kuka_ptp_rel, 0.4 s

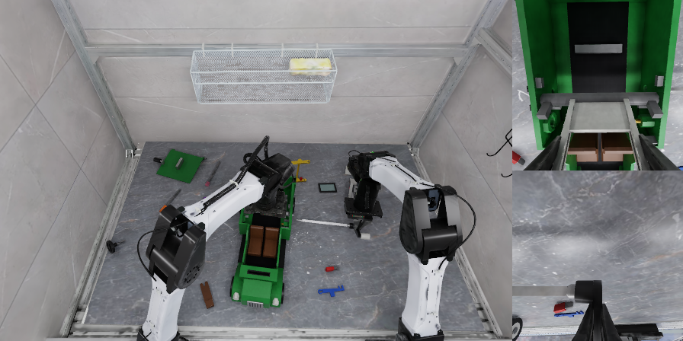R joints 8 123 97 -79 -4 14, 339 -246 64, -28 3 -96, -14 -99 1, 8. L joints -40 117 103 -64 -8 -31, 361 37 130, 25 -4 -97, -14 -99 0, 70. Camera -111 65 899, 63 0 -78, 0 -100 0

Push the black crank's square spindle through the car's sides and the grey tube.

R: GRIP(0.0)
L: PTP_REL {A1 0.16, A2 0.04, A3 -2.96, A4 2.98, A5 0.03, A6 0.16}
L: GRIP(29.7)
